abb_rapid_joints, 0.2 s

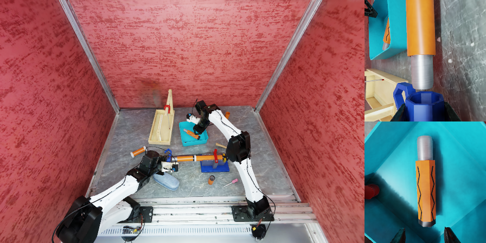R joints 24 143 139 -74 -10 -28, 467 -56 83, 12 23 -97, 81 -59 -4, 42. L joints -30 61 21 0 5 69, 260 139 84, 63 -46 -63, -71 1 -71, 37. Camera -116 51 888, 64 0 -77, -1 -100 0
T_ROB_R: MoveAbsJ [24.4,142.6,138.5,-74.1,-9.8,-28.3], vmax, fine, tool0;
T_ROB_R: g_MoveTo 41.8;
T_ROB_L: MoveAbsJ [-29.7,60.7,21.3,0.5,4.6,69.1], vmax, fine, tool0;
T_ROB_L: g_MoveTo 37.3;

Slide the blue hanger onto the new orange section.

T_ROB_R: MoveAbsJ [24.3,142.6,141.9,-78.4,-9.9,-28.5], vmax, fine, tool0;
T_ROB_R: g_MoveTo 42.5;
T_ROB_L: g_MoveTo 0.0;
